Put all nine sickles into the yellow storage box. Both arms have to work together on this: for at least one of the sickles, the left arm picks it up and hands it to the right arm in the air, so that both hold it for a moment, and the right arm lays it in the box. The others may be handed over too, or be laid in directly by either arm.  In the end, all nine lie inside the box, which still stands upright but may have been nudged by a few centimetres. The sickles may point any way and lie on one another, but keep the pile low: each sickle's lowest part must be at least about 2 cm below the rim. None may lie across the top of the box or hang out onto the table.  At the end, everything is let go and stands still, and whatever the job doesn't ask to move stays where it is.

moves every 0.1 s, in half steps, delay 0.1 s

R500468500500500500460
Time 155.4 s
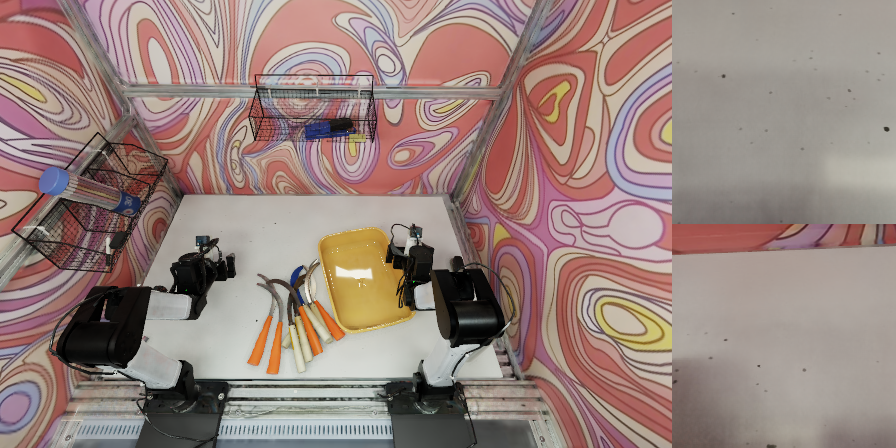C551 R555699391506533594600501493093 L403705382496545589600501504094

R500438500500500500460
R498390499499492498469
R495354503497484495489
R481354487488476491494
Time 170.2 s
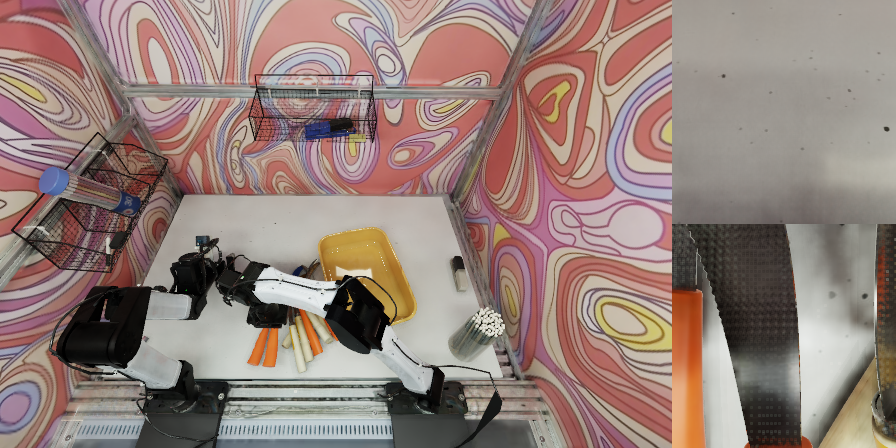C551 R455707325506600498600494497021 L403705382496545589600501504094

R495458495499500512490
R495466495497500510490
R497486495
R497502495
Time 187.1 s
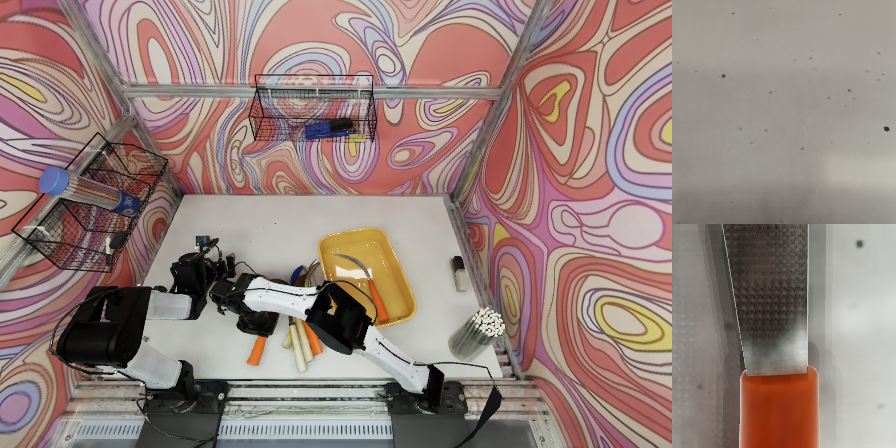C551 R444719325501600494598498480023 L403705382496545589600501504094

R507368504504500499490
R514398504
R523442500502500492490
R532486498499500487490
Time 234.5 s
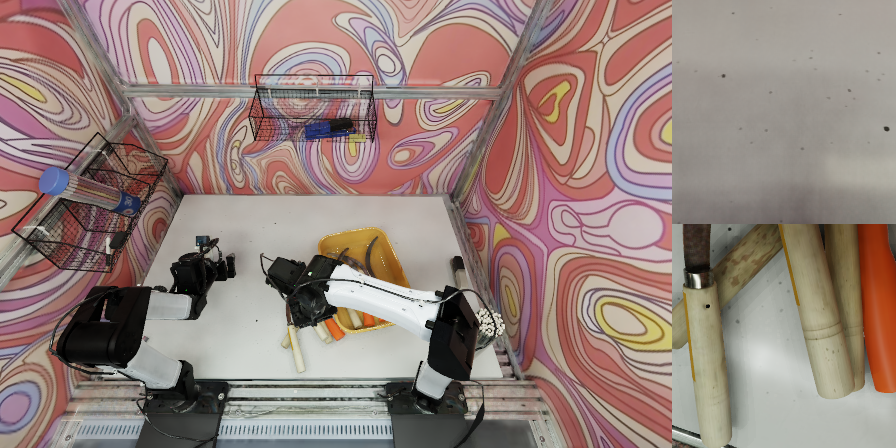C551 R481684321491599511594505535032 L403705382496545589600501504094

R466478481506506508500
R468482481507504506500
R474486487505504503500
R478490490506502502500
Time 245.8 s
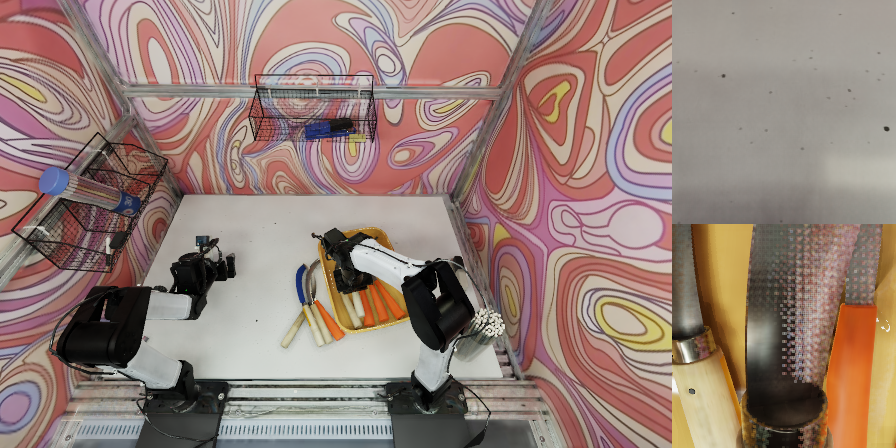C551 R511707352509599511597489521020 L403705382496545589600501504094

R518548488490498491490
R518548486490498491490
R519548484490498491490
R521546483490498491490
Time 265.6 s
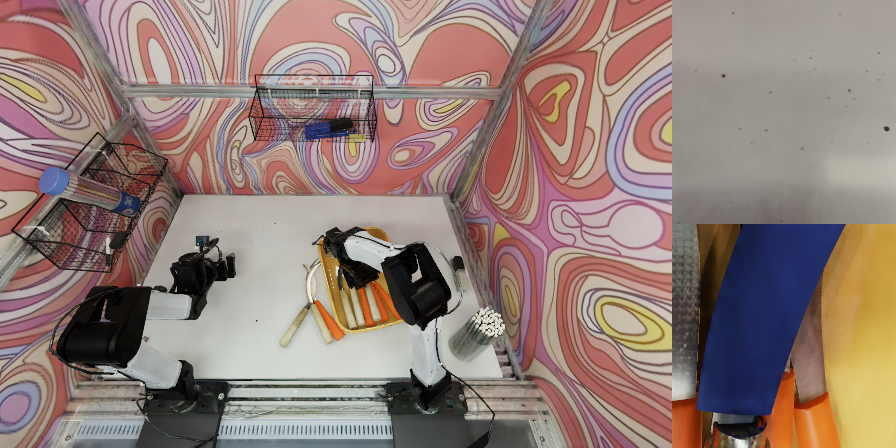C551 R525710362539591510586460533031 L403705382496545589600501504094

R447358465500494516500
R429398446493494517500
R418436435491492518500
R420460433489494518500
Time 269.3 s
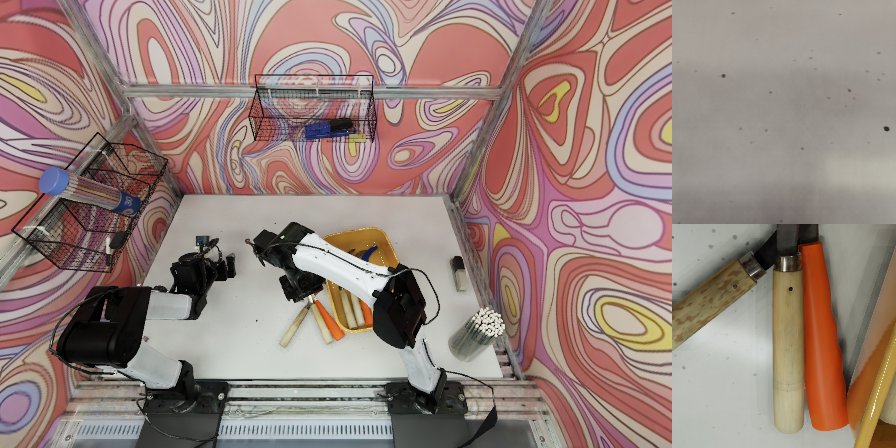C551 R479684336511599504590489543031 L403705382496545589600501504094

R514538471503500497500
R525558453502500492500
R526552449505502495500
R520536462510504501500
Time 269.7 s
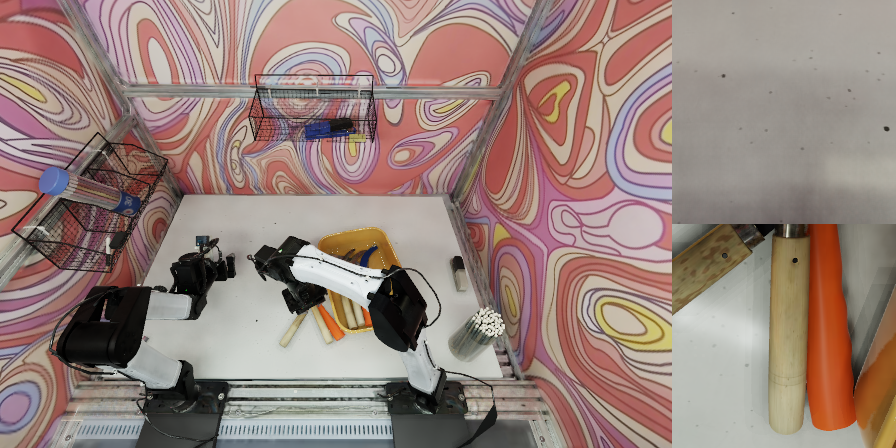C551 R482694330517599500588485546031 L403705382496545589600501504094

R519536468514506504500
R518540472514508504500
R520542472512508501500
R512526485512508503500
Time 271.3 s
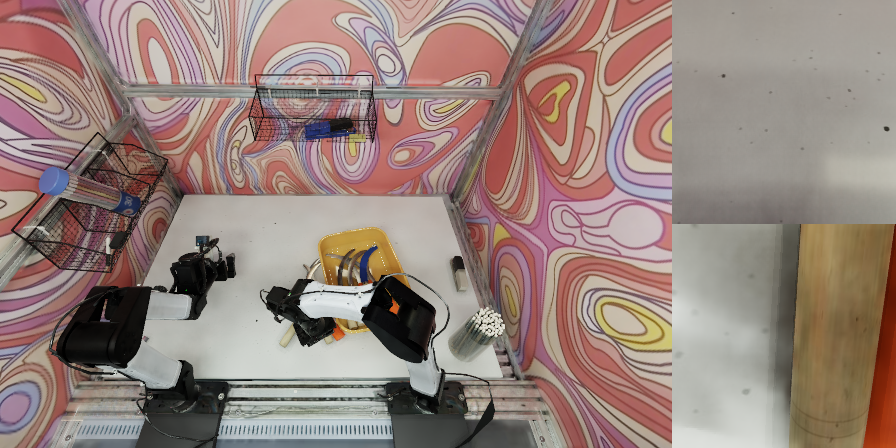C551 R487715320518598503588483545031 L403705382496545589600501504094

R511494505506504500500
R514494504507504498500
R514492504507504498500
R512492503504504499500
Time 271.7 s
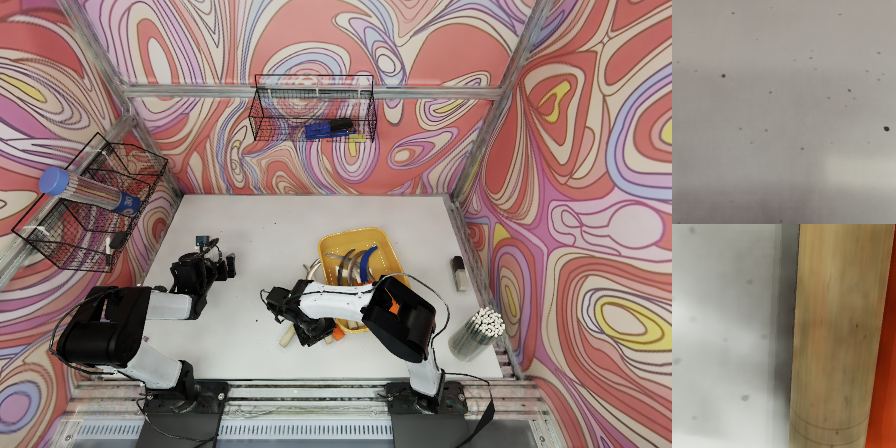C551 R488716320518598503588483544031 L403705382496545589600501504094

R508490502
R504492501
R504496501
hold
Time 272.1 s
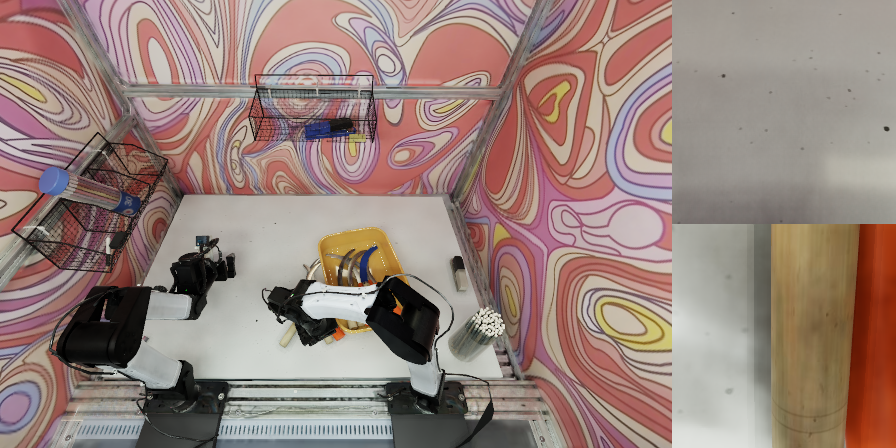C551 R488714321517598505589482543031 L403705382496545589600501504094

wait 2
R504506499
R505512497
R507522498
R502526501
R497522503
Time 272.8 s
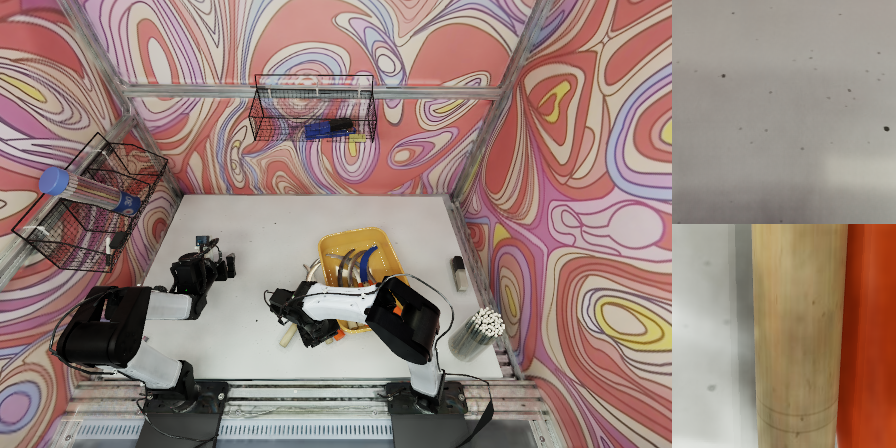C551 R490716320519598504588481543031 L403705382496545589600501504094

R492520506
R492522506
R497526505
R498530506
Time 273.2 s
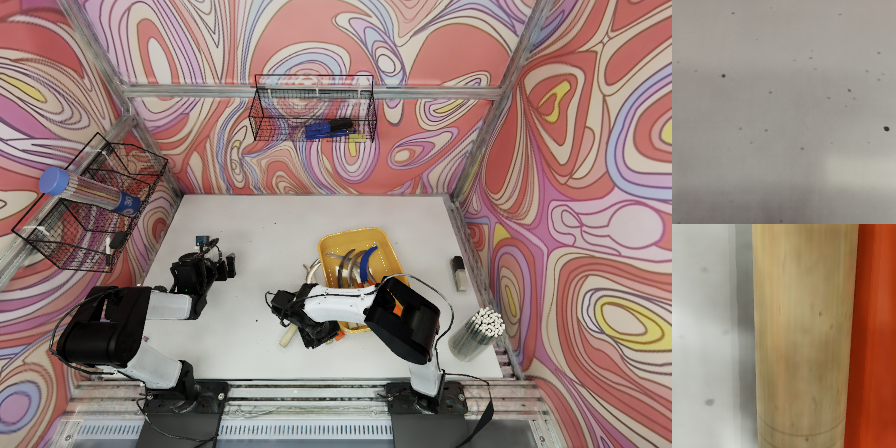C551 R490718320518598505589482543031 L403705382496545589600501504094

R498532506
R498528506
R497526505
R498522506
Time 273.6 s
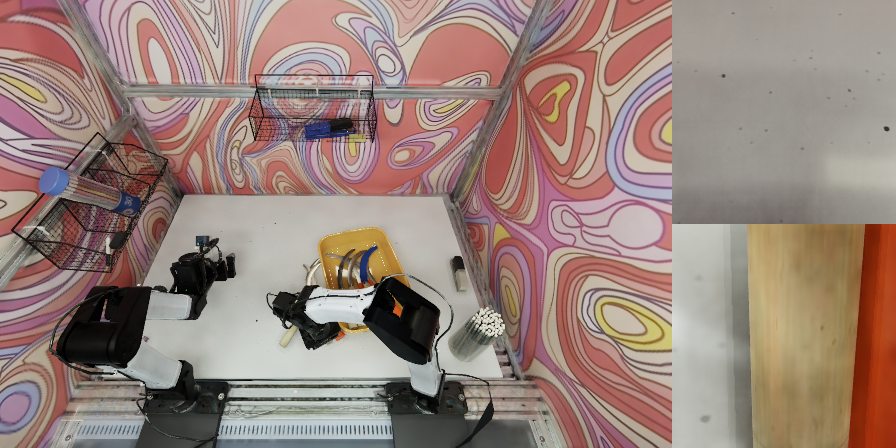C551 R491720320517598506589482543031 L403705382496545589600501504094

R499520504
R499520504
R499520502
R499518502
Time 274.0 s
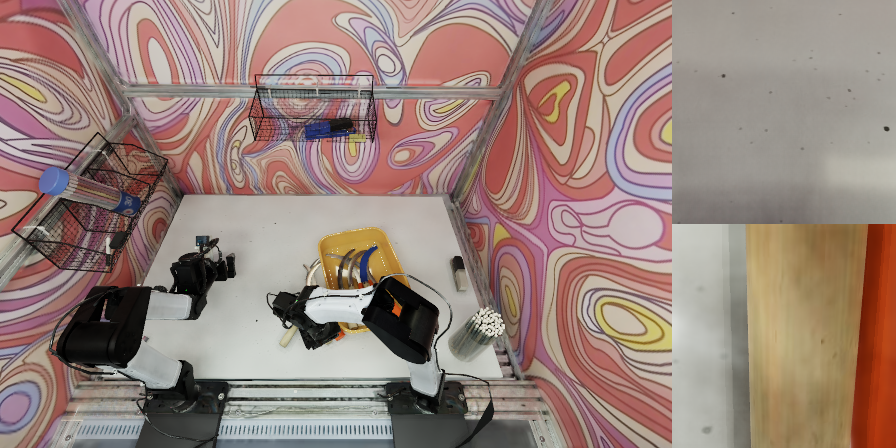C551 R490721320517598506589482542031 L403705382496545589600501504094

R499510502
R499506502
R499506502
R498506501500498500469
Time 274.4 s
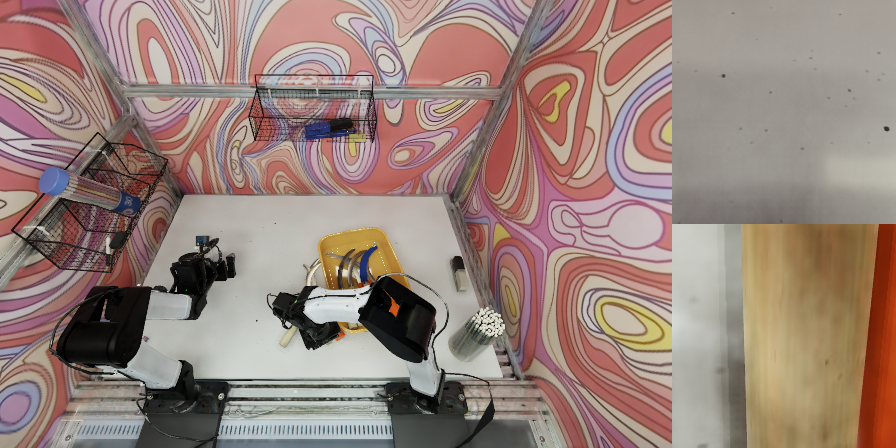C551 R490722320518598505589482542031 L403705382496545589600501504094

R498506501500498500469
R500506500500498500478
R500506500500500500478
R500506500500500500478
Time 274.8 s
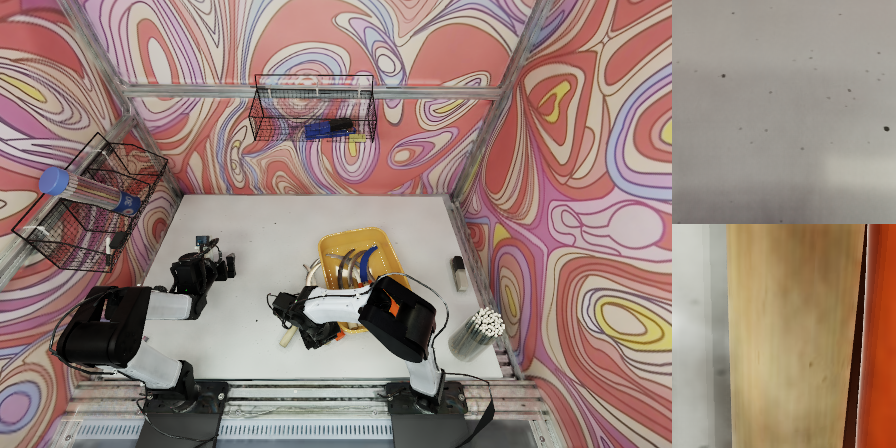C551 R490722320518598505589482543022 L403705382496545589600501504094

R500504500
R500504500
R502504499
R502504499
R497490497
R493476496
R488446497
R483418495
R485382494
R494356492
R504380486
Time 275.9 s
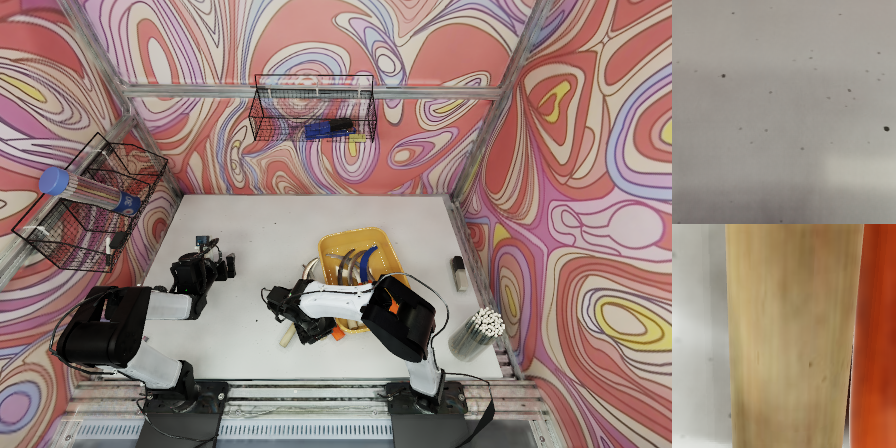C551 R487714322518598505589482543022 L403705382496545589600501504094

R510412484
R518450480
R515466483
R506466487
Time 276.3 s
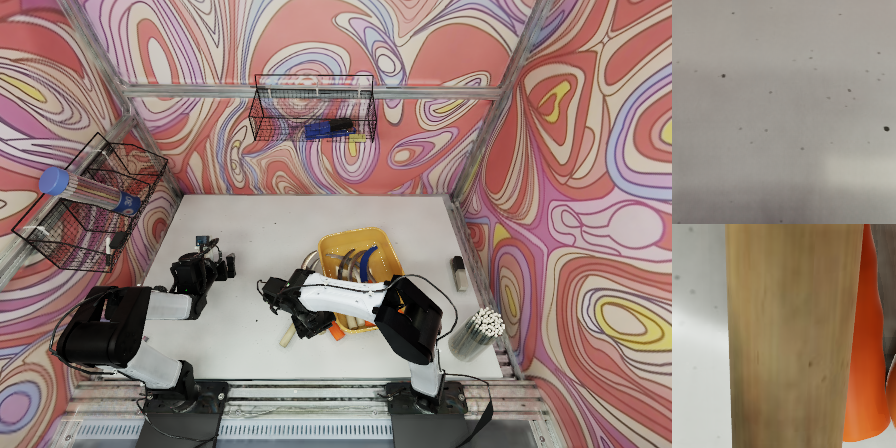C551 R488705322519598505588481543022 L403705382496545589600501504094

R500468492
R497472497503502505490
R496484499
R498496499
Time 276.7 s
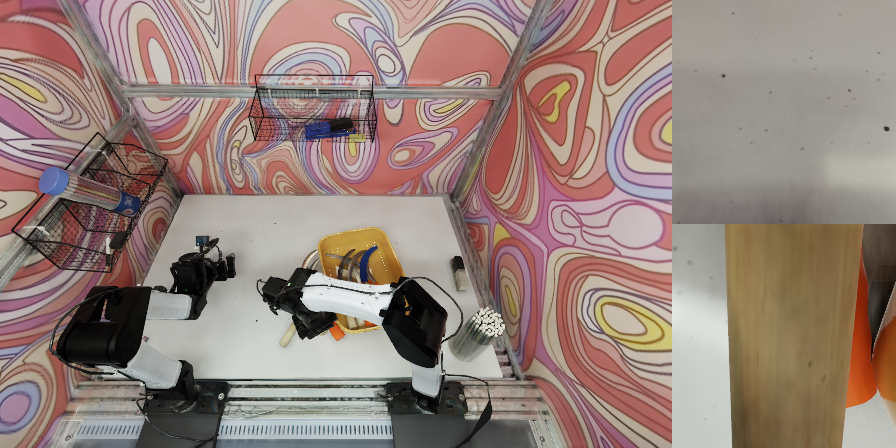C551 R488701320518598505588481543022 L403705382496545589600501504094

hold
R498504501
R498504501
R498504501
R498504501
R498504501
R498504501
R498504501
R498504501
R498504501
R498504501
hold
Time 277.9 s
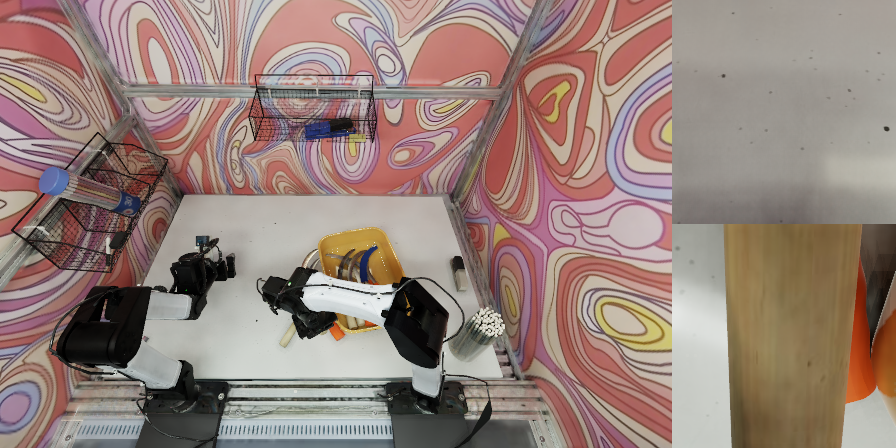C551 R488701320518598505589482542022 L403705382496545589600501504094

hold
hold
hold
R516484508499504496490 L500500500500500500460
R533466517500508492490 L500500500500500500460
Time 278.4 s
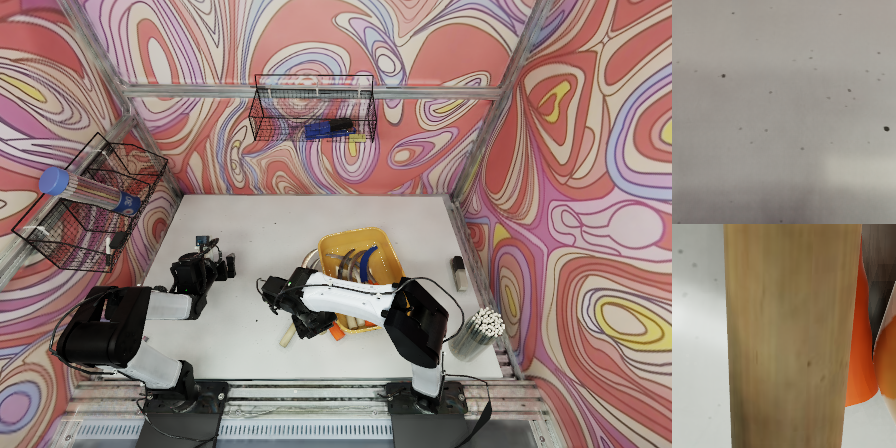C551 R488701320518598506589482542022 L403705382496545589600501504085

R557456527502516486490 L500500500500500500471
R581456538503520482490 L500500500500500500492
R586460535503520480490 L500500500500500500495
R590468536503520480490 L500478500
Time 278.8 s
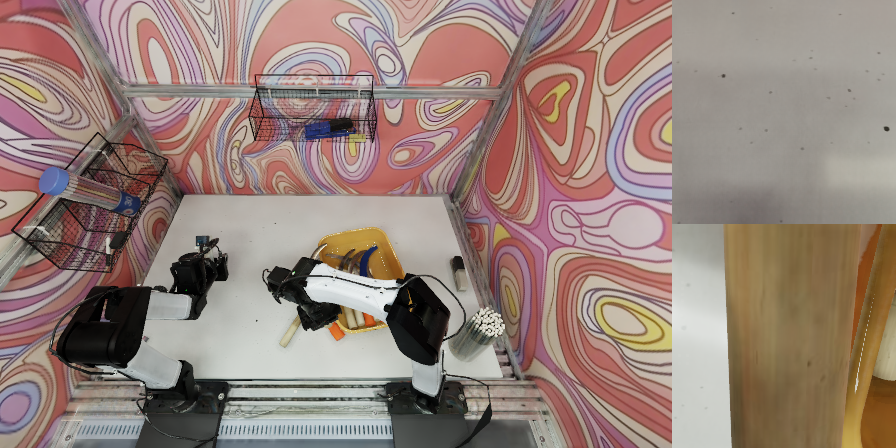C551 R493697325523597504591478536022 L403705382496545589600501504048

R592476537505520481490 L500456500
R588482536505518483490 L500442500
R582508528504512486490 L512428495496502501500
R573530519503506488490 L523432483485504502500
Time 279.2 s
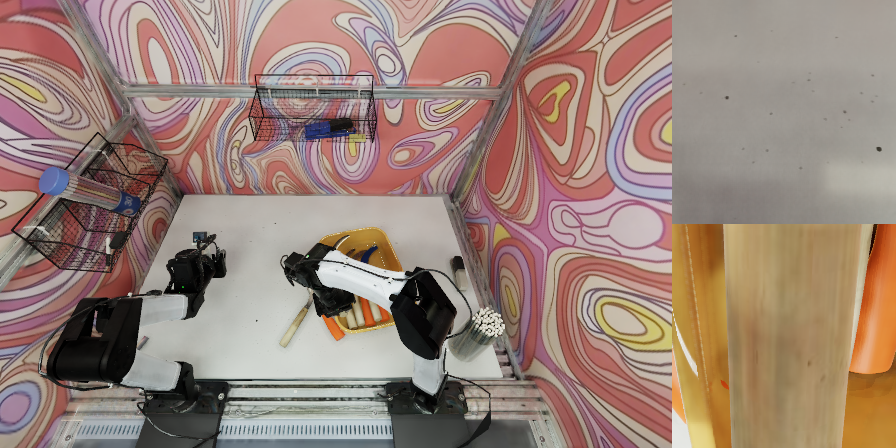C551 R504696331530595501592470525022 L404698382497543590600500504047

R562544516502500492490 L531442475479506503500
R537558516 L545462462469508506500
R519568515506496502490 L553490448459508508500
R507568512506496502490 L555508442456508509500
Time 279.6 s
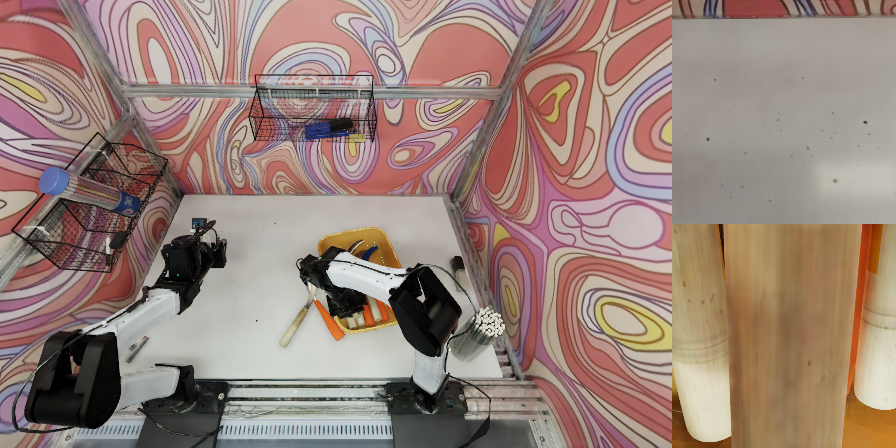C551 R512705332535594499591466523022 L410684381501546589600502498047

R505548512 L554516438452508510500
R506528510 L553516433451508512500
R508510508 L537516446460504510500
R514504504 L538514442458506512500
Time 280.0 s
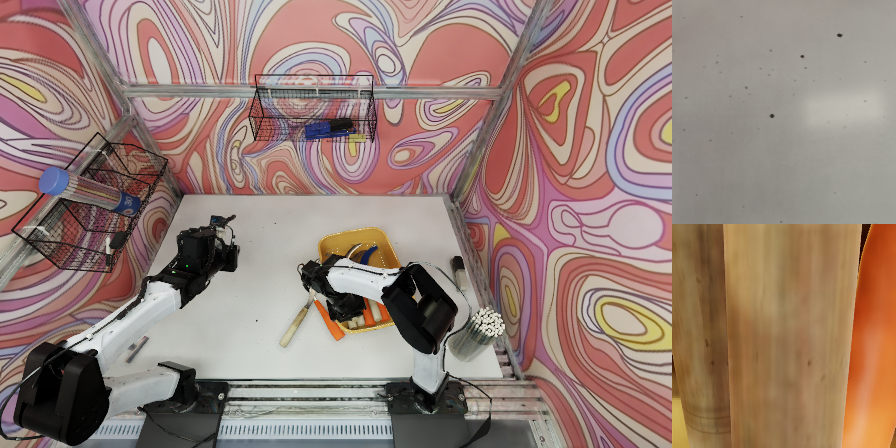C551 R511712333533595501592468523022 L422683373506562578599505488047

R516504500 L541516438453506512500
R519502499 L554510436448510515500
R517502498 L561512433446512515500
R513500499 L552518427443510518500
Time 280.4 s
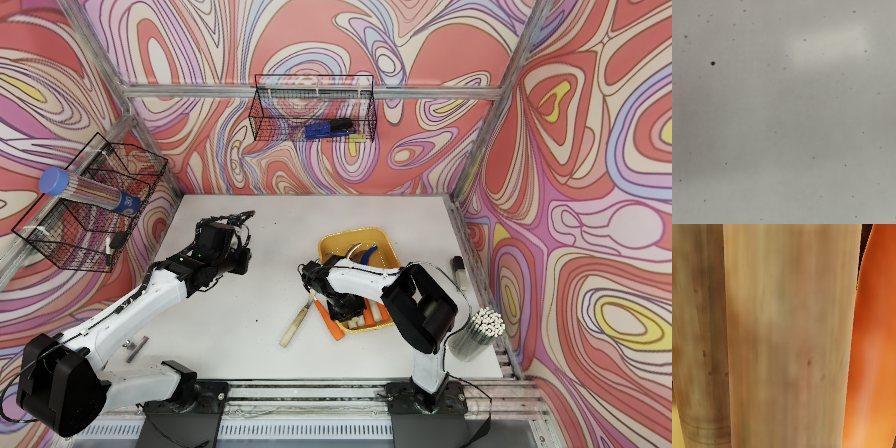C551 R512712334533594502592467523022 L433681366509575565598506479047

R506498500 L549520424443510518500
L548516422443512520500
L550512422443512518500
L553510419443512518500
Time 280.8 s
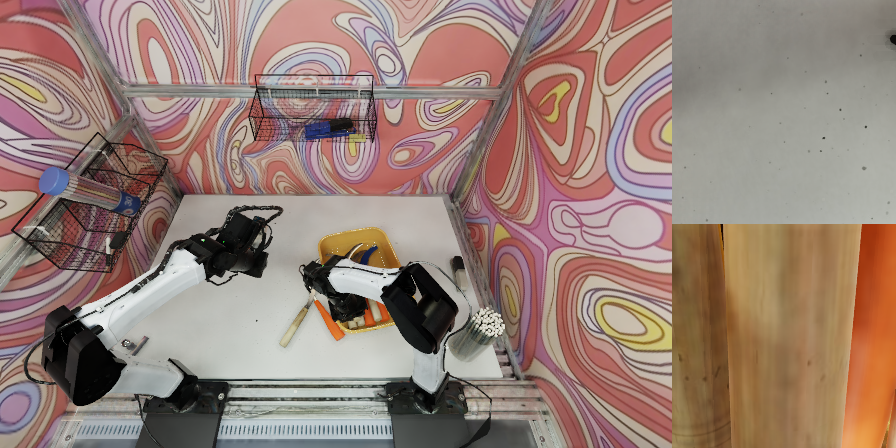C551 R513712334534594502591466524022 L444681359509589545595507468047

L553510417443512518500
L531512430455508515500
L529510429457506515500
L530506427459506516500
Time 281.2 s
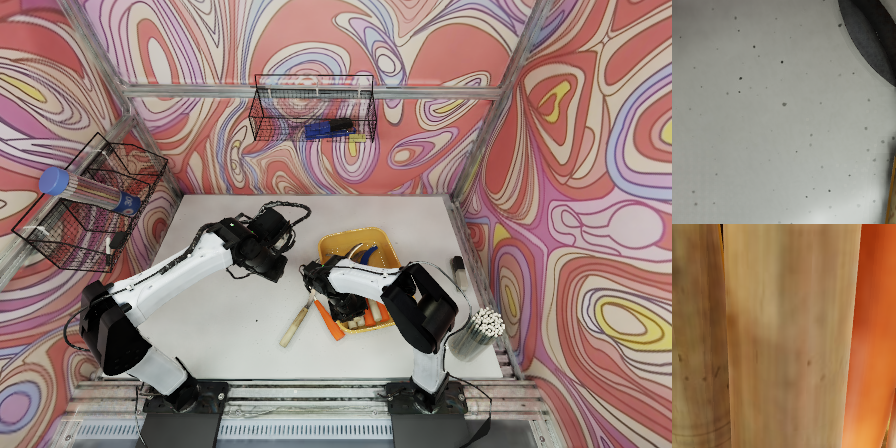C551 R513712334534594502591466524022 L455681351506597525591505459047

L536500435461506514500
L536502435465506514500
L520504441470502513500
L514502448474500512500
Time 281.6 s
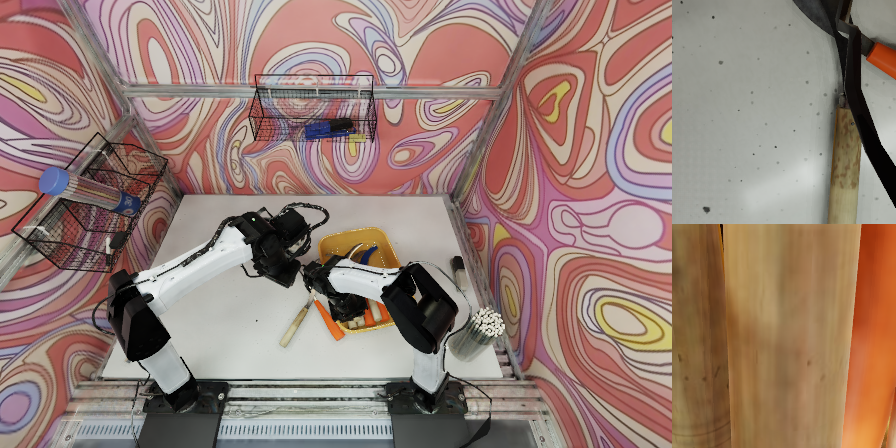C551 R513712334535594502591466524022 L464680344504599512588502453047

L510502455477500510500
L506502462480500511500
L501502465482500512500
L500502469485500510500
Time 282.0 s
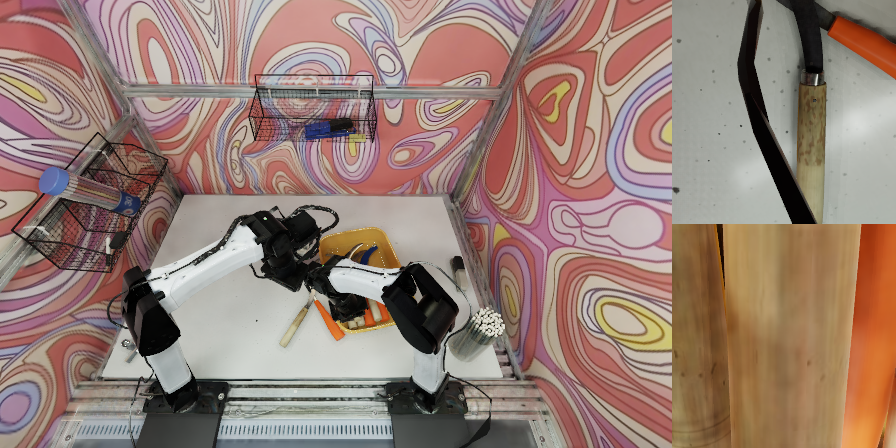C551 R513712334535594502591466523022 L468680340503600506588500452047

L501504471485500510500
L503504472485500509500
L505504474485500509500
L500504477488500507500
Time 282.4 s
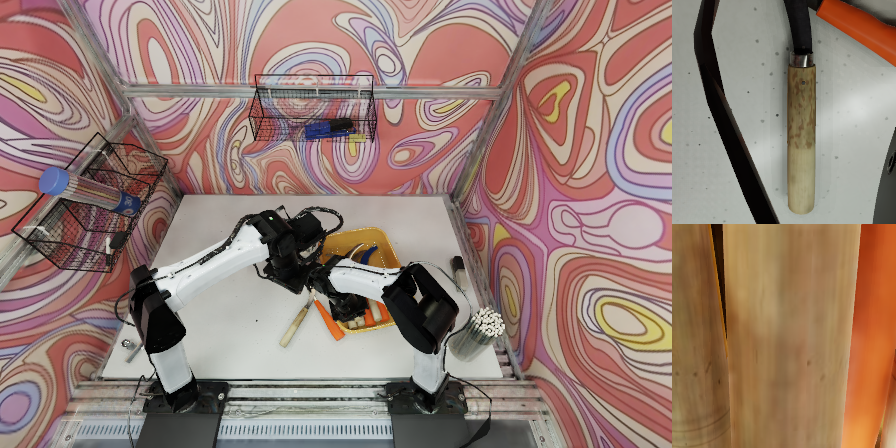C551 R514712334535594501591466523022 L469679338501600502587500451047

R496500501 L499504481490498508500
R496500501 L498506485490498506500
L495506486492498506500
L495506486492498506500
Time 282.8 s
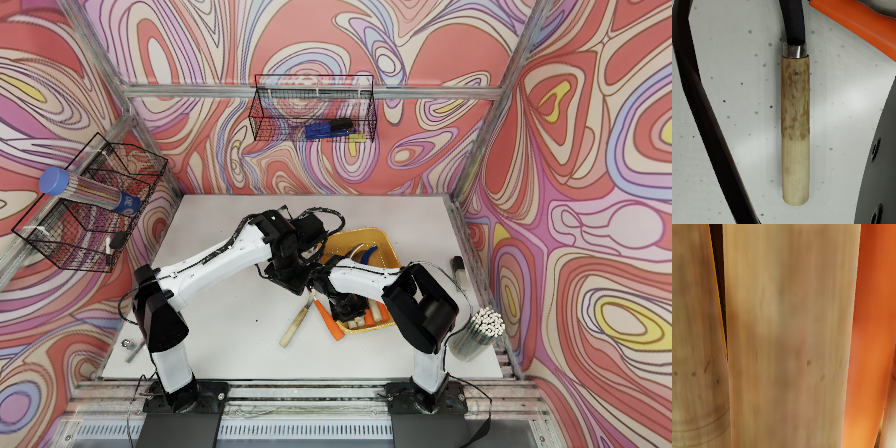C551 R514712334535594501591466523022 L470679337500600500587500451047

L495506486492498506500
L497506489493498504500
L498506491
L499504496
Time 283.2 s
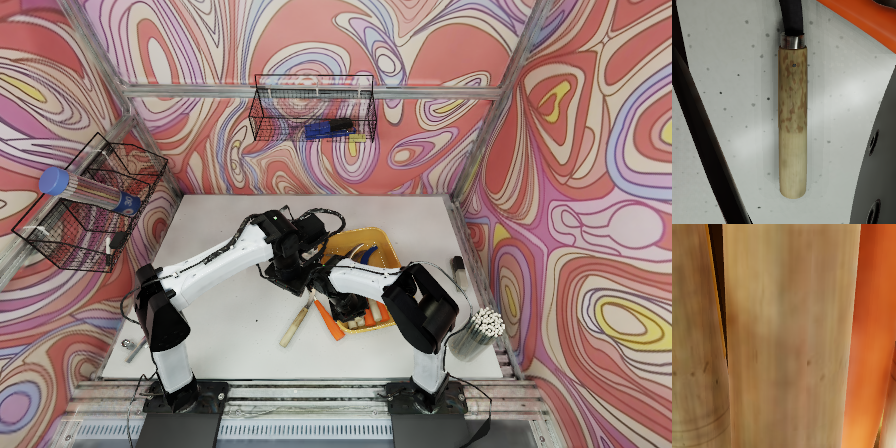C551 R514712334535594501591466523022 L470680336499600498587500451047

hold
hold
hold
hold
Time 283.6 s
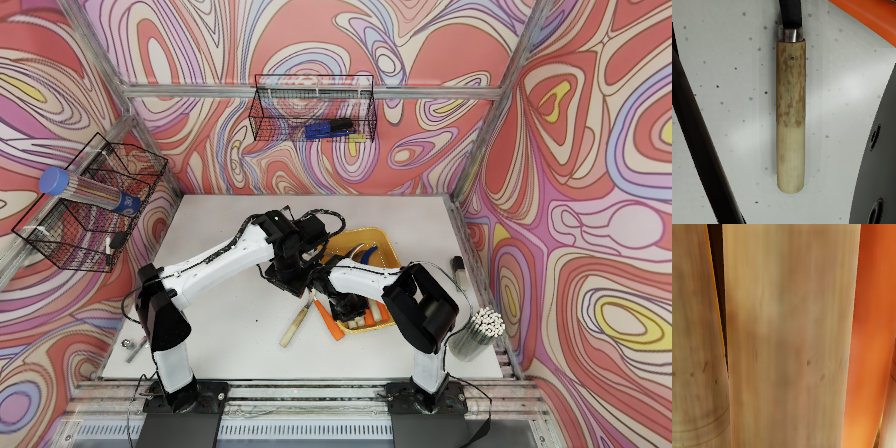C551 R514712334535594501591466523022 L469680336498600497588500452047

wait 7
R498500501501500502514
R498500501500500500513
R498500499500500500511
hold
hold
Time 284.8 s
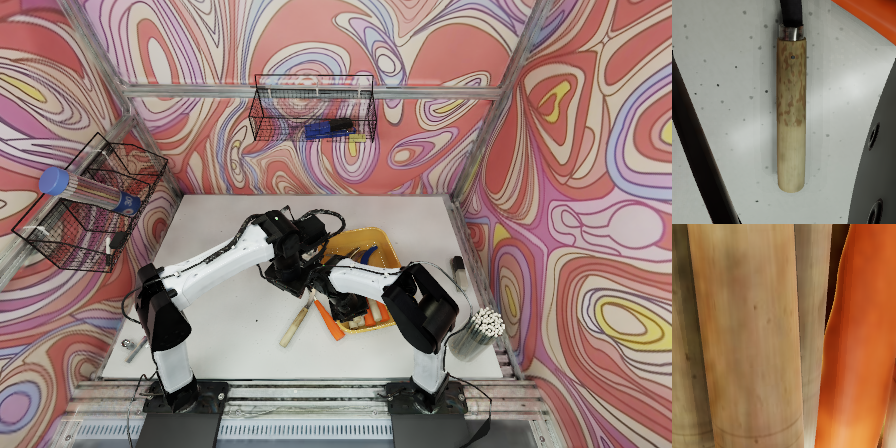C551 R514712334534594502591466523033 L469680335498600497588500452047

hold
R498496499498500516500
R498494499498500531500
R496480499496502545500
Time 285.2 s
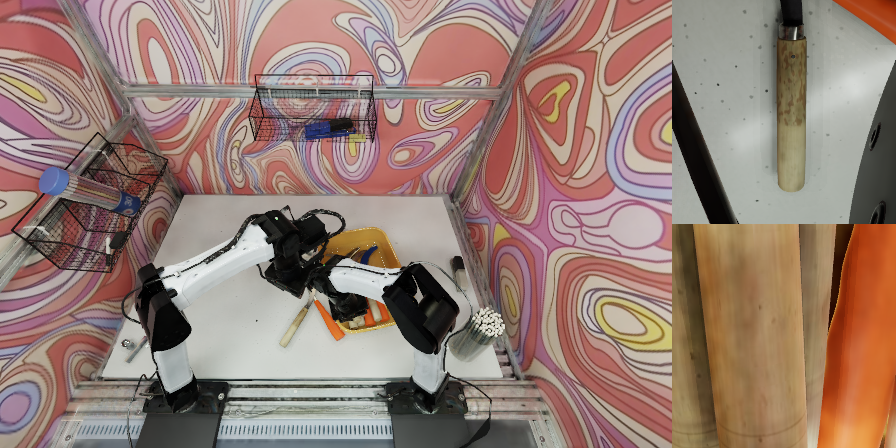C551 R513712334532595502592469523033 L469680335498600496588500452047

R499472496493500550500
R504458491491498541500 L494516492
R512446487490496530500 L492534483
R513450483489494520500 L489540480
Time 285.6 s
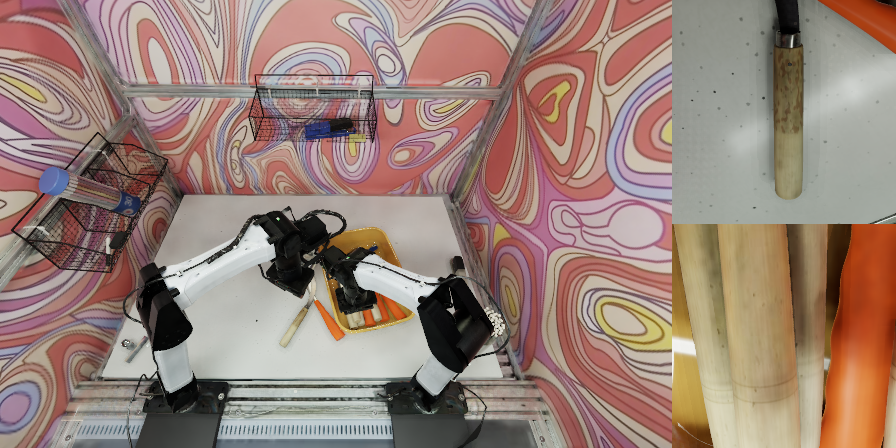C551 R513704336508600504598491520033 L470682335498600496587500452047

R525444482487494511500 L491540479
R536438483488496505500 L494538482508500492500
R548430484490496499500 L493544480508498492500
R540448482490496497500 L498530485508498492500
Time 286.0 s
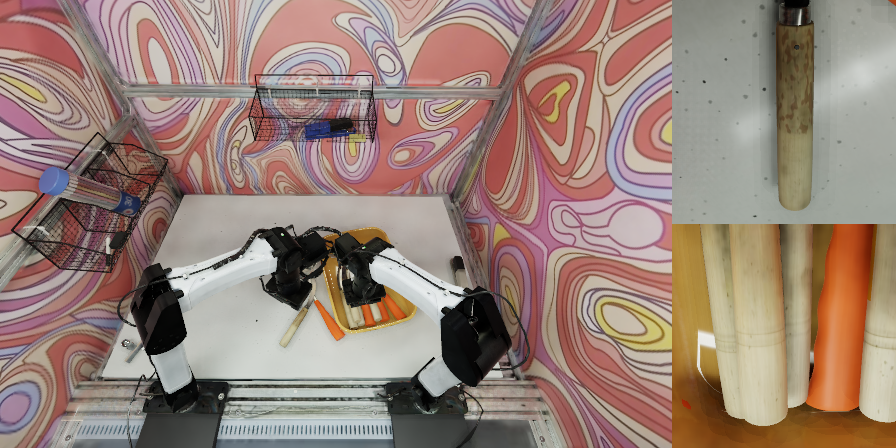C551 R516693336500600503598499521033 L467692331495600494587501451047

R528474481488496497500 L499538487509498490500
R518500478486496496500 L498550485511498490500
R513508483488498497500 L493554480508498492500
R509508488492498498500 L498560485508498492500
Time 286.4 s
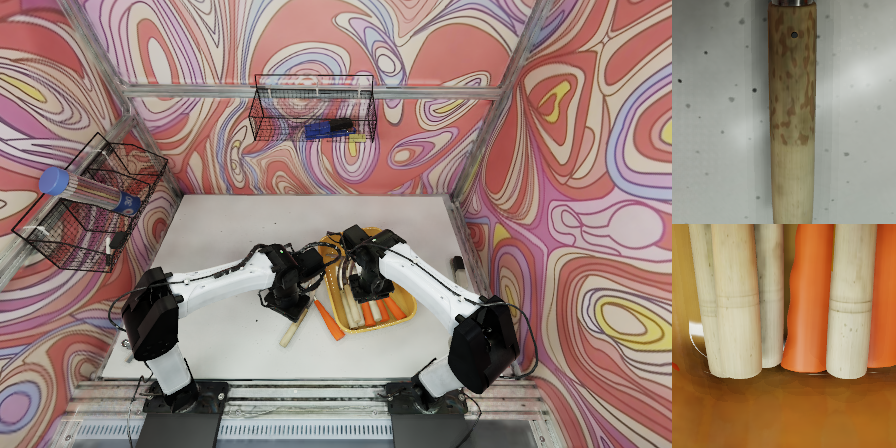C551 R519687335500600502597499522033 L465702327495600494587501451047

R506508491494500498500 L502560494511498490500
R506508493494500498500 L503558497511496490500
R506508493 L506534502508498492500
R506508493 L509526506508498492500
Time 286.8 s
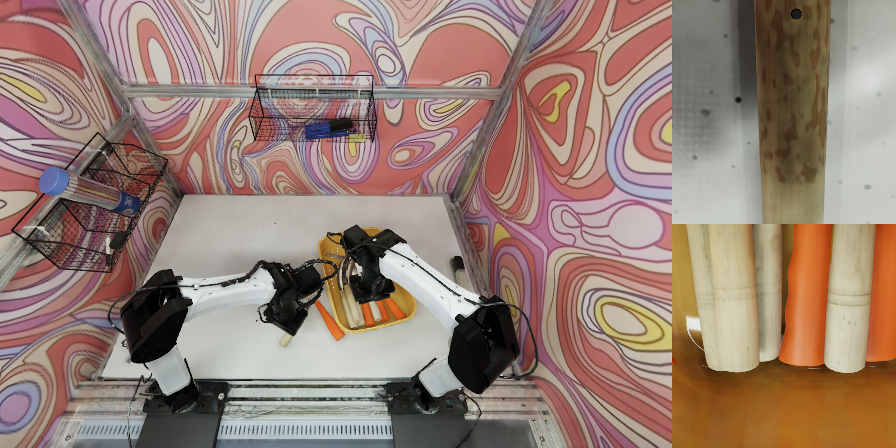C551 R519687334501600501597499523033 L464713323496600495587501451047

R503508495 L508526508508498494500
R503508495 L499536504
R501508496 L496534501
R501506498 L496532501
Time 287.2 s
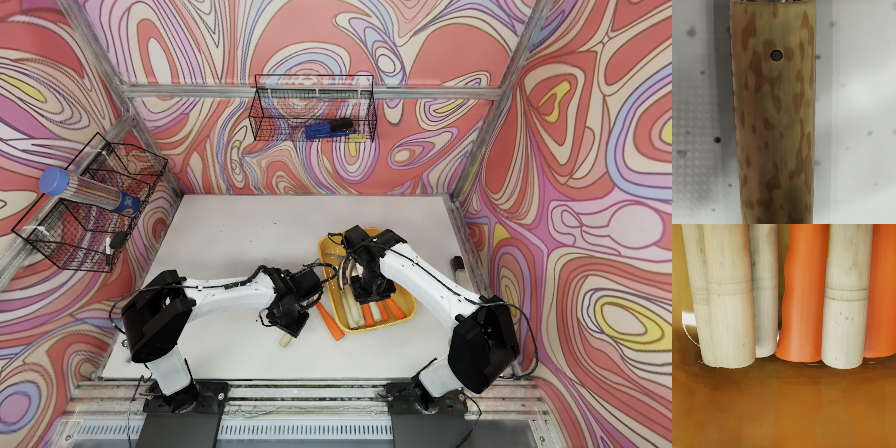C551 R520688334501600500597499523033 L466717324499600498588499452047

L496526501
L496524501
L492524500
L490524497
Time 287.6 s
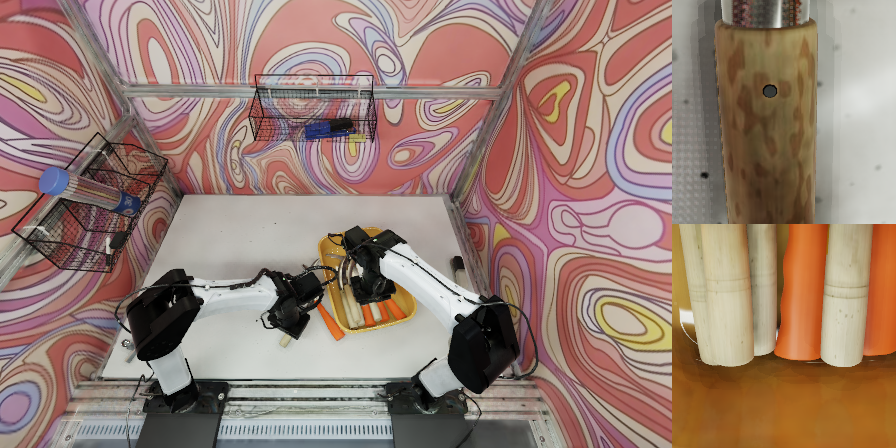C551 R520688334501600500597499523033 L466720325500600498588499452047

L490520497
L492514500
L492510500
L490506497
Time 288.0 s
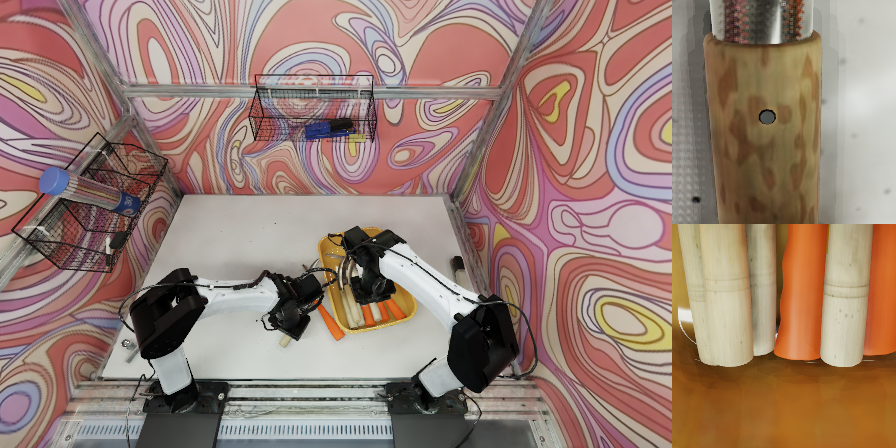C551 R520688334502600499597499523033 L466723325501600498588499452047

L488506497
L486506496
L486506496
L488504497
